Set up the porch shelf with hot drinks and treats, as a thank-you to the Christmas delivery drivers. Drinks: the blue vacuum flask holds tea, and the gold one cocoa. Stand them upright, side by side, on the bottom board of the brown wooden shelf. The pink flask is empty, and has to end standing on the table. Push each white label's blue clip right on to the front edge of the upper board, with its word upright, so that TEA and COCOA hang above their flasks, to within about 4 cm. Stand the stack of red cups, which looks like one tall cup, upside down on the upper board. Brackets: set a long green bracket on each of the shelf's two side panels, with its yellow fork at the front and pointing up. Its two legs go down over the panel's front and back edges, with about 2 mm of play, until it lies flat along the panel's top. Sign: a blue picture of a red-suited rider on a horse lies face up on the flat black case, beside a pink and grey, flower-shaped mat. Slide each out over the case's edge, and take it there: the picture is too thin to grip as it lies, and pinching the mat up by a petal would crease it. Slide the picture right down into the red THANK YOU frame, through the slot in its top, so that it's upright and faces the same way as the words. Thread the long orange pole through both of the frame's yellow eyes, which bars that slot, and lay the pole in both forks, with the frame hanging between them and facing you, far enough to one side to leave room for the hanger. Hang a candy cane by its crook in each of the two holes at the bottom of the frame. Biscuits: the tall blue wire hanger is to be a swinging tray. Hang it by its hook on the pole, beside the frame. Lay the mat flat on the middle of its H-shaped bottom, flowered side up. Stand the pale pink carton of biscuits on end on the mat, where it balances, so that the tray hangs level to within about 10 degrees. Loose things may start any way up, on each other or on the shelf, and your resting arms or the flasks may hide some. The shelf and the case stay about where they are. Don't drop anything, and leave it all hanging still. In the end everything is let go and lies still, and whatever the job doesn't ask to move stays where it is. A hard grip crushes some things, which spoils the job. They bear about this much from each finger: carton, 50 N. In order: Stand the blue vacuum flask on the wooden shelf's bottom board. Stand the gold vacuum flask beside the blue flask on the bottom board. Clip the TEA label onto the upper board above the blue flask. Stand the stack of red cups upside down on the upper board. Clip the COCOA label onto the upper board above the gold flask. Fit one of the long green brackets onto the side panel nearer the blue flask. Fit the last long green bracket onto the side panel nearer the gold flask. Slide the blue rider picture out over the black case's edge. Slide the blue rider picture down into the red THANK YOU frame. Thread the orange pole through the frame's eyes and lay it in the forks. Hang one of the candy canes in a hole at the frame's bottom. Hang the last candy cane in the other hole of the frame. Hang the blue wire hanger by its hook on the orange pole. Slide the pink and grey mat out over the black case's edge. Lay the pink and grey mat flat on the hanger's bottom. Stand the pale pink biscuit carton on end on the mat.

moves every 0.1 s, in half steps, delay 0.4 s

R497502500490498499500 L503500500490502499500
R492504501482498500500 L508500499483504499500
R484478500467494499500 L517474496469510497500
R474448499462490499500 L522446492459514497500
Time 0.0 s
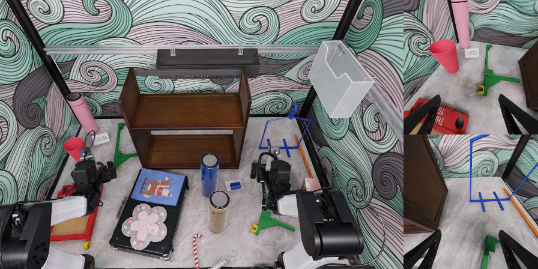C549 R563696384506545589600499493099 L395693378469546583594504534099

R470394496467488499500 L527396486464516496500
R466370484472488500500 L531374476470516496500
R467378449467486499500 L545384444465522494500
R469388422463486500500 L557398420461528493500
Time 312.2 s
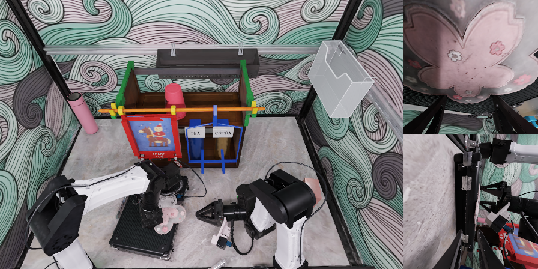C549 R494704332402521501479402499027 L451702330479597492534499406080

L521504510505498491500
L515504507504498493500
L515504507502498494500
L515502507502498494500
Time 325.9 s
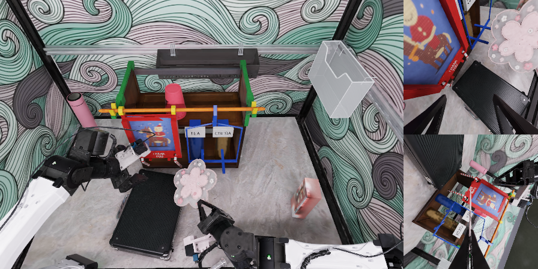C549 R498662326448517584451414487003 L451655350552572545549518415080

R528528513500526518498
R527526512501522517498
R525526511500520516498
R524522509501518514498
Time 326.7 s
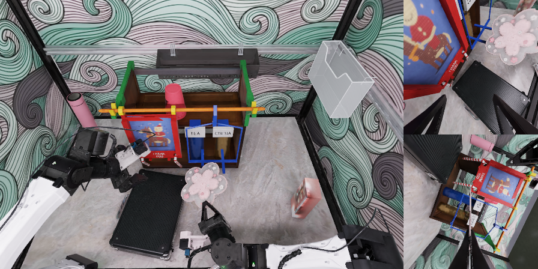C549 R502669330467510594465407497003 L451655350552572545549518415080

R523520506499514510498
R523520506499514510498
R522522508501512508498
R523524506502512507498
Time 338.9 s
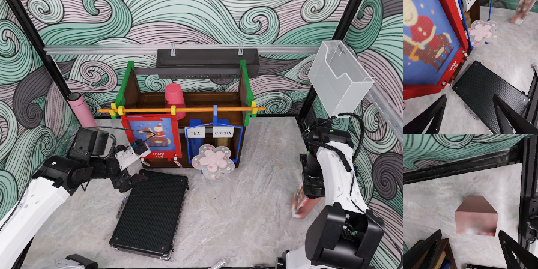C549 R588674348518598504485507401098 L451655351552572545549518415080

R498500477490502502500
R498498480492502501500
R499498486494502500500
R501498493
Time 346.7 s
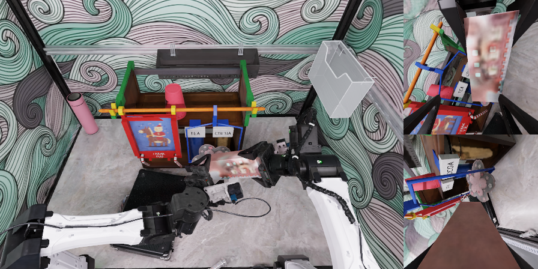C549 R530646350430558541540580455070 L508645344543516589538586466099

R497470513516500503500
R499476510513500500500
R502482507508502499500
R503490503
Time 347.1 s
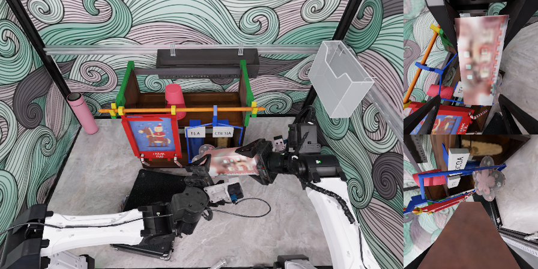C549 R527643351426553541538584461070 L508645344543516589538586466099

hold
R503504500
R503506500
R503506500
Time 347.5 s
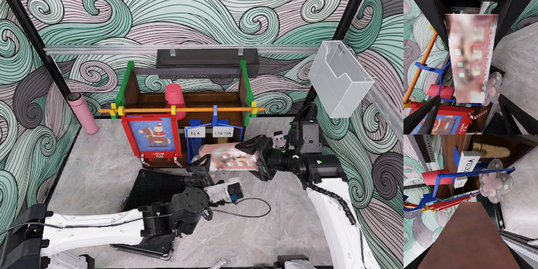C549 R527640352425549544537587466070 L508645344543516589538586466099

R503506500
R503504500
R503504500
R503506500
R503506500
R502504501
R502504501 L505504507499500502500
R500504500 L508506512499502504500
R500504500 L520506530498504506500
L528506542496504507500
L526506559496502507500
L523508563498500506500
L517514554499500507500
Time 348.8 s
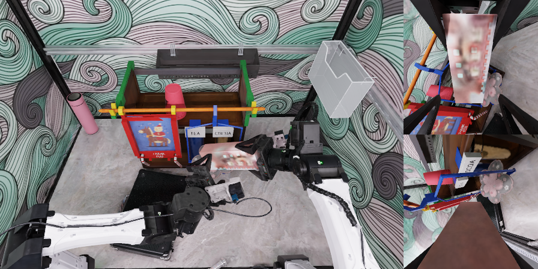C549 R527639353425549545537587466070 L509645344543516589538586466099

L514516546499500507500
L508512531
L505506522
L501500514
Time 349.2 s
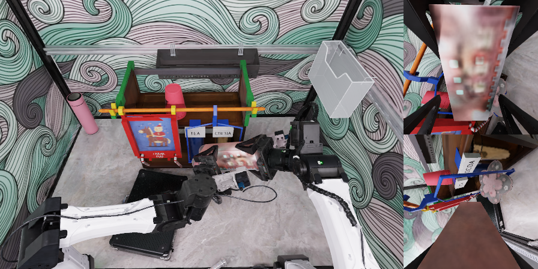C549 R527639353426550545537586466070 L514645353543518589538586465099

L499500510
L498500509
L497502510
L497502510
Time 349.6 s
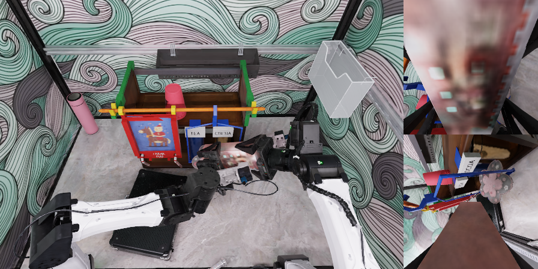C549 R527639352426550545537586466070 L515647357543519588536586464099

L497502510
L496502507502498501495
L499500504500498500495
L499498502500500500492
L500498500500500500492
L500498500500500500492
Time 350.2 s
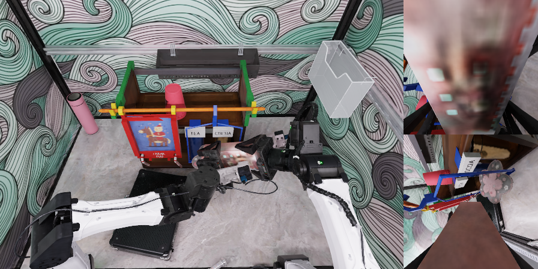C549 R527639352426550545537586466070 L515647358543519588535586464098

L500498500500500500492
L500498500500500500492
L500500500500500500492
L498500499500500500492
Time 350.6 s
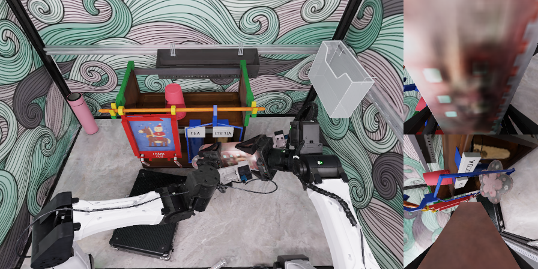C549 R527639352426550545537586466070 L515647358542520588535587464087

L500500500500500500492
L499500502500500500492
L499500502501500498492
L499500502501498498495
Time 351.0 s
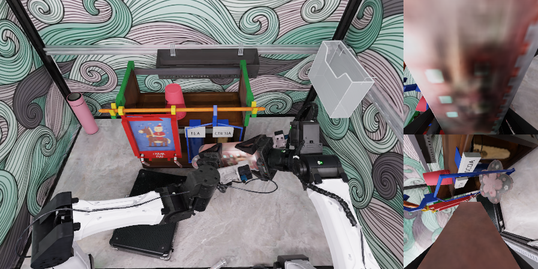C549 R527639352426550545537586466070 L515647358542519588535587464076

L500500500501498498495
L500498500501498498506
L500500500
hold
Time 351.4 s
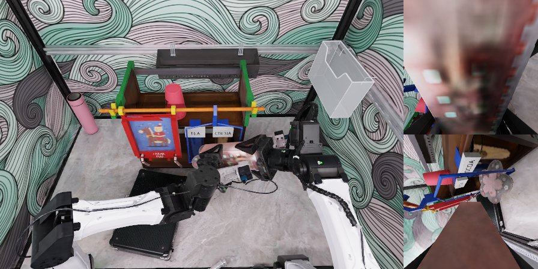C549 R527639352426550545537586466070 L516647358543520588535587464071

L500500500
R500500500500500500524
R501502498500500500524
R501502498500500500515
L497490497
L497488497
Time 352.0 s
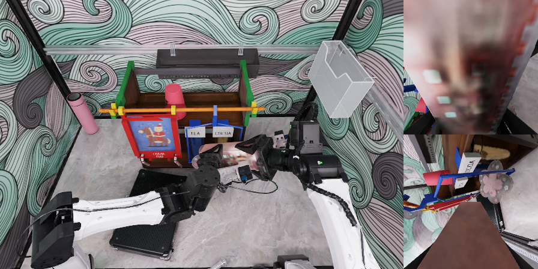C549 R527639353426549545537586466075 L516647358543520588535587464071

L497488497
R507502485497496500500 L498488496
R513502472494492498500 L497488497
R533494452499486492500 L497488497
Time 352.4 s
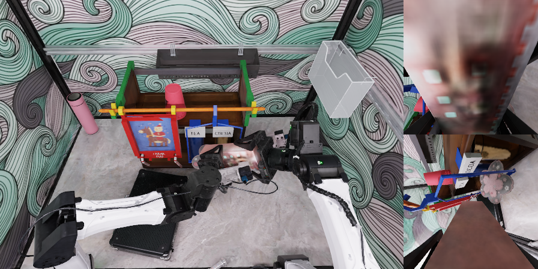C549 R527639353425549545537587467094 L516649358542520589534587464071

R550484435506480484500 L496488499
R569474449530478465500 L490484487497500482500
R578480463547476448500 L482478475493498468500
R580498476558470431500 L451474459484480426500
R587512484561468418500 L430468446475460390500
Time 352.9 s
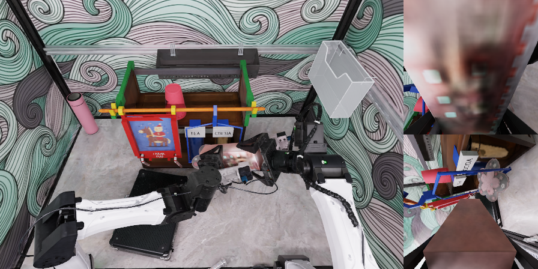C549 R530639350425551543539586467094 L516649358542520589534587464071

R591522488560468407500 L434480439475446374500
R597520490560470401500 L447492442481440374500
R600516490558472397500 L474514460488440383500
R601514491555474394500 L490536471494442393500
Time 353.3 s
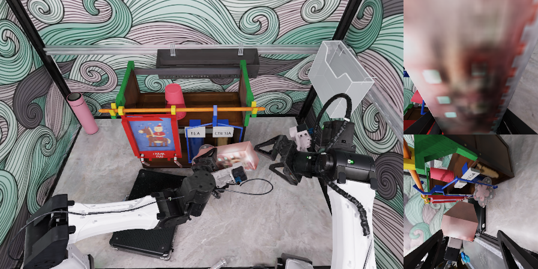C549 R543634346434555551560579492094 L511649354541518590549578462071

R594522488542480407500 L508566499497448417500
R587526487530488421500 L518582515501456440500
R566526487515496445500 L519564524502468463500
R546524489506500465500 L518546525502478478500
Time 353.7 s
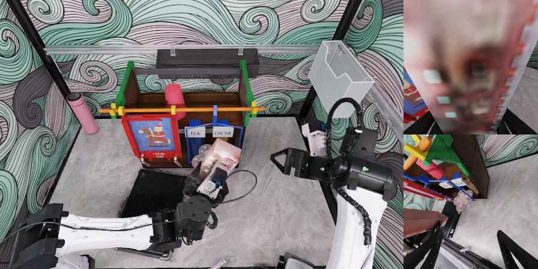C549 R558636346455562564588543520094 L506646344525506597591532475071

R526518493501500480500 L510522519501486490500
R517514496498502490500 L506512515501492496500
R510512498497502495500 L504512511
R508510496495502496500 L507518511498496506500
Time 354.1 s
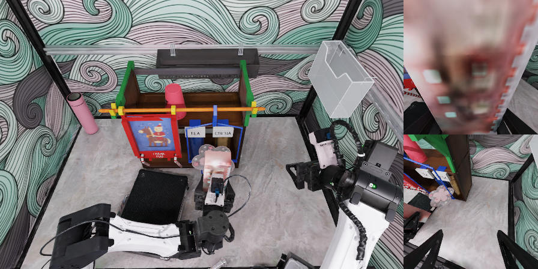C549 R569638344474563573596506529094 L509658344507502600600505493071

R508510496494504498500 L507522511497498510500
R508510496496504499500 L509524511497498513500
R507510495 L508524509496500515500
R505508497 L506520505497500513500
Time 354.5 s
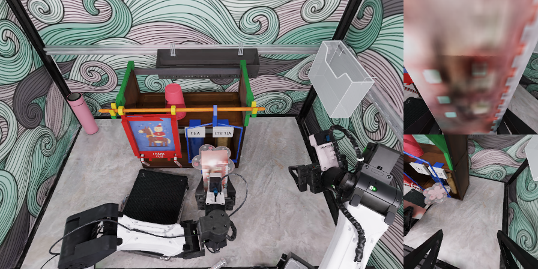C549 R571639343477563574596501530094 L509657345503500600600496497071

R501506498 L504510501498502509500
hold
hold
hold
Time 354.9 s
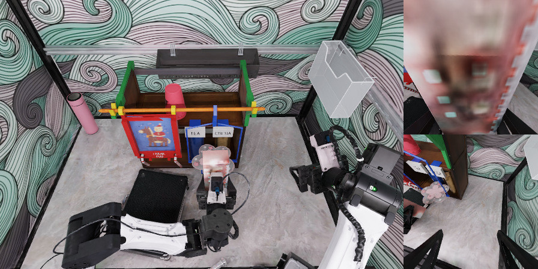C549 R572640343478564574596500528094 L509660346501501600600500499071

hold
hold
hold
hold
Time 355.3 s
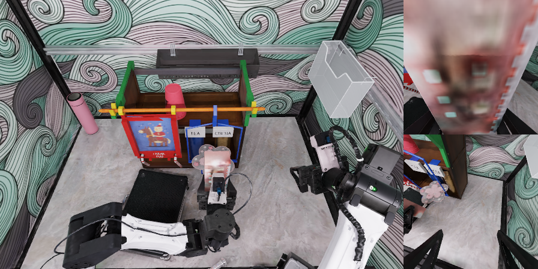C549 R573640343479564574596500528094 L510661346501502600600502499071

hold
hold
hold
L501498508
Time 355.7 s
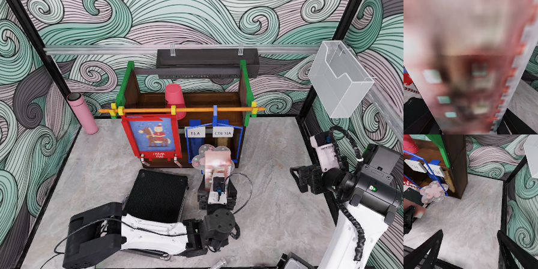C549 R573640343479564574596500528094 L510661346502502600600502498071

L503500515501502498500
L507502535
L512506552501504498500
L510510563
L507512566
L505508559500502500500
L506506555
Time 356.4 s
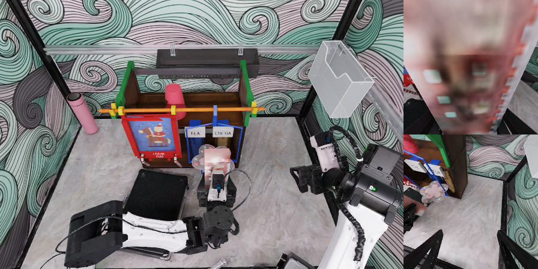C549 R573640343479564574596500528094 L510660350501502600600501498071

L505504541500500500500
L502504528
L503504513
L505504504
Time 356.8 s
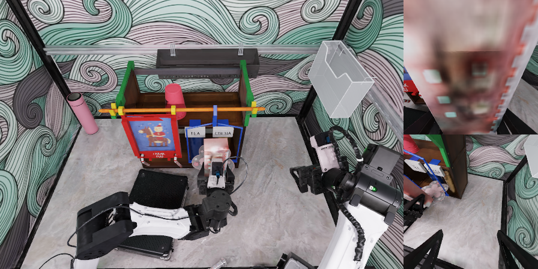C549 R572641343479564574596500528094 L509662361500502600600502500071

L504504501
L504502501
L504502501
L503504500
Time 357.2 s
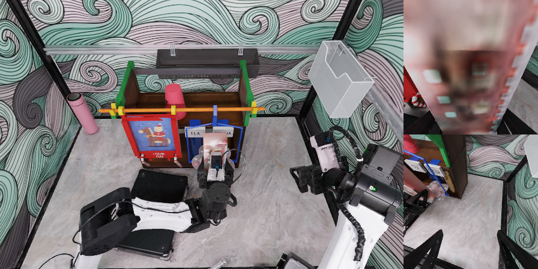C549 R572641343479564574596500528094 L509663365500502600600501500071

L503504500
hold
hold
hold
L500498506
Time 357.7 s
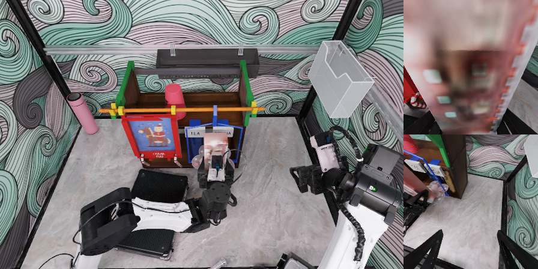C549 R572641343479564574596500528094 L509663365500502600600501500071

L501498508
L502498520
L501498530
L501500540
L501500543
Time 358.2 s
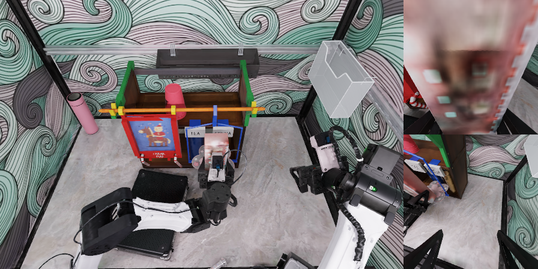C549 R572641343479564574596500528094 L510663366501502600600502499071

L501502543
L502502538
L502502528
L502502520
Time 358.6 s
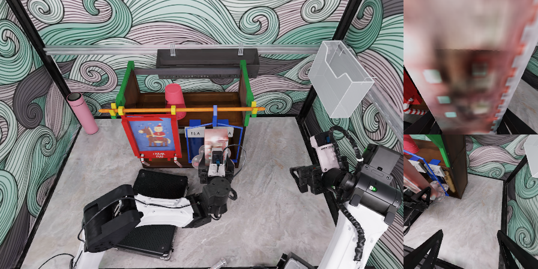C549 R572641343479564574596500528094 L510663370500502600600501500071

L502504510
L502506504
L502512501
L502516501
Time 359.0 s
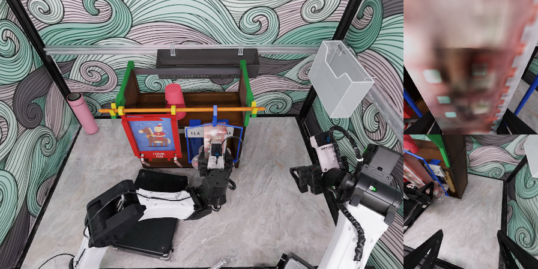C549 R572641343479564574596500528094 L509663377500501600600501500071

L502516501
L499514502
L497506500
L497506500
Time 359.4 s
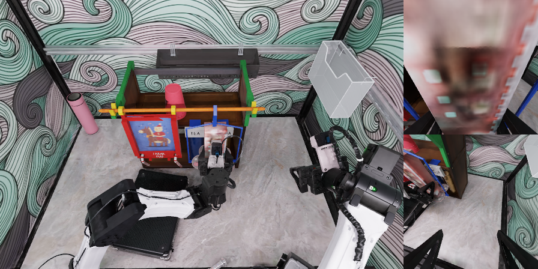C549 R572641343479564574596500528094 L510663377501502600600501499071

L497506500
L497506500
L497506500
L497504500
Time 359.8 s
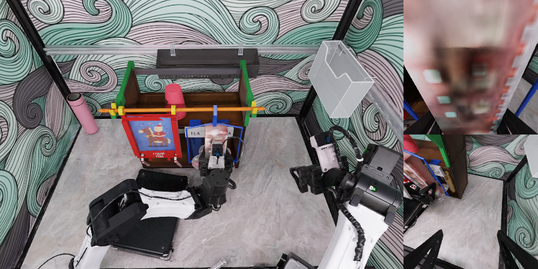C549 R572641343479564574596500528094 L510665377501502600600502499071

L497506500
L497506500
L497506500
L498506499
L498506499
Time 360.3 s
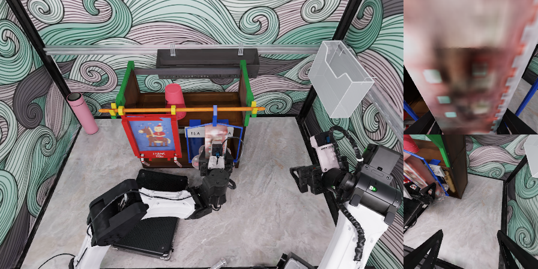C549 R572641343479564574596500528094 L510665378501502600600501499071

L498506499
L498504499
L498506499
L498506499
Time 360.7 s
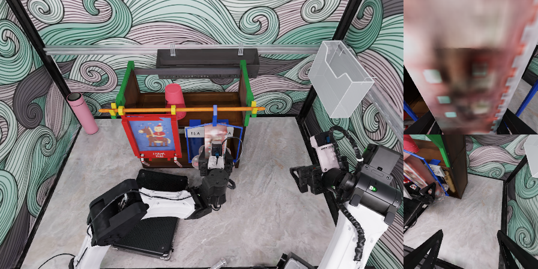C549 R572641343479564574596500528094 L510665378501501600600501499071

L498504499
L498504499
L498504499
L498504499499500502529
L498504499499500502529
L500502500499500502518
hold
